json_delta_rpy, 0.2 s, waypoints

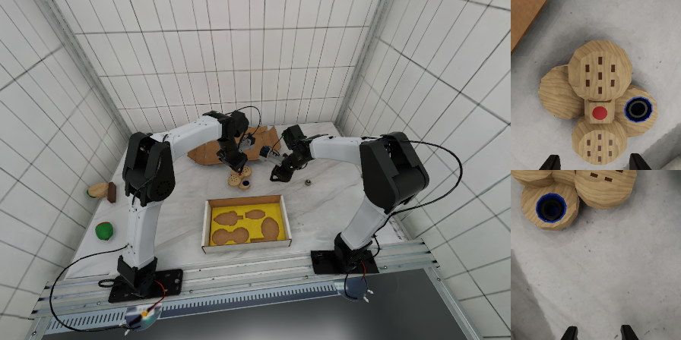R 326 -130 68, 25 45 -86, 86 -50 -1, 29. L 365 17 93, 14 -13 -98, -75 -67 -1, 44. Camera -164 -1 675, 66 -7 -75, -11 -99 0

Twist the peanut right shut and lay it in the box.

{"right": {"position": {"x": 2.2, "y": 1.3, "z": 2.2}, "rotation": {"roll": -0.5, "pitch": -0.3, "yaw": 0.1}, "grip": 0.30}, "left": {"position": {"x": 3.0, "y": -6.3, "z": -21.3}, "rotation": {"roll": -0.1, "pitch": 0.0, "yaw": 0.5}, "grip": 0.49}}
